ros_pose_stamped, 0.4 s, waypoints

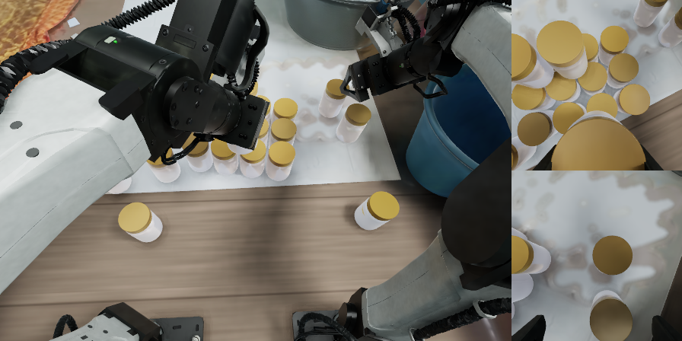R 446 -245 169, 51 23 -83, 41 -91 -1, 82. L 315 5 220, 53 -25 -81, -42 -91 1, 54. Camera 50 -3 550, 46 -4 -89, -4 -100 2
right_pose: {position: {x: 0.4459, y: -0.2450, z: 0.1687}, orientation: {x: -0.935, y: -0.198, z: -0.286, w: 0.065}}
right_gripper: {position: 0.0822}
left_pose: {position: {x: 0.3147, y: 0.0048, z: 0.2197}, orientation: {x: 0.930, y: -0.205, z: 0.298, w: 0.070}}
left_gripper: {position: 0.0544}

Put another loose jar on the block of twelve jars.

right_pose: {position: {x: 0.4758, y: -0.2515, z: 0.1268}, orientation: {x: -0.935, y: -0.195, z: -0.290, w: 0.058}}
right_gripper: {position: 0.0830}
left_pose: {position: {x: 0.3556, y: 0.0134, z: 0.1997}, orientation: {x: 0.935, y: -0.170, z: 0.304, w: 0.059}}
left_gripper: {position: 0.0419}
